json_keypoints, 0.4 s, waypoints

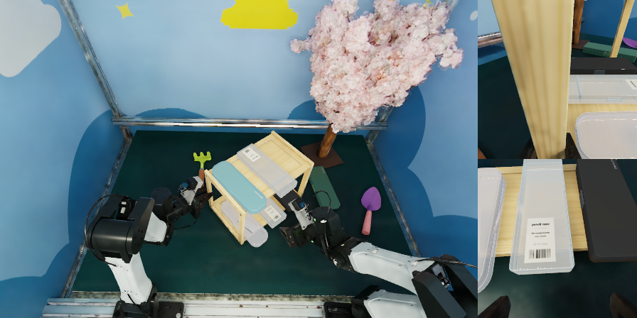R 272 -135 63, 64 45 -63, 57 -82 -1, 86. L 363 155 105, 63 -76 -16, -77 -64 1, 18. Camera -129 56 877, 64 -1 -77, 1 -100 1
{"right": {"points": [195.2, -189.1, 138.5, 241.3, -91.9, 63.5, 301.9, -178.5, 63.0]}, "left": {"points": [287.4, 246.5, 124.5, 348.3, 143.1, 105.5, 377.5, 167.5, 104.9]}}

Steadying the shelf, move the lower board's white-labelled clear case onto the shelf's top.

{"right": {"points": [189.4, -176.1, 138.3, 231.0, -76.7, 63.3, 295.7, -161.3, 62.7]}, "left": {"points": [287.5, 246.8, 124.4, 355.3, 149.1, 105.3, 370.7, 161.9, 105.1]}}
